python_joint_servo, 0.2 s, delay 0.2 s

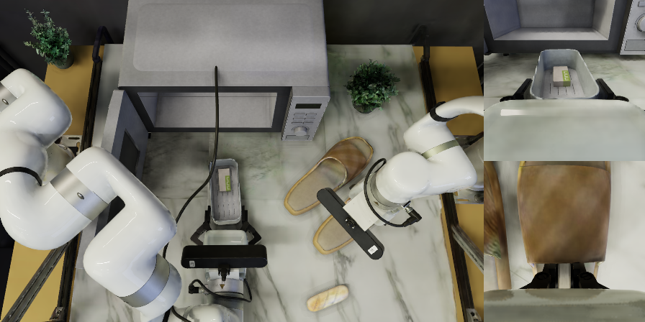R joints 22 -9 -21 1 29 -18, -118 -235 38, 0 -1 -100, -77 -64 1, 10. L joints -42 61 -101 50 107 -150, -118 90 37, 99 1 -17, 1 -100 0, 73. Camera -321 50 972, 33 0 -94, 0 -100 0
right.servo_j([0.389, -0.152, -0.359, 0.013, 0.501, -0.319])
right.gripper.move(0.010)
left.servo_j([-0.726, 1.062, -1.768, 0.877, 1.871, -2.626])
left.gripper.move(0.073)

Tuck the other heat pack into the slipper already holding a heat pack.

right.servo_j([0.398, -0.180, -0.409, 0.012, 0.575, -0.306])
left.gripper.move(0.049)
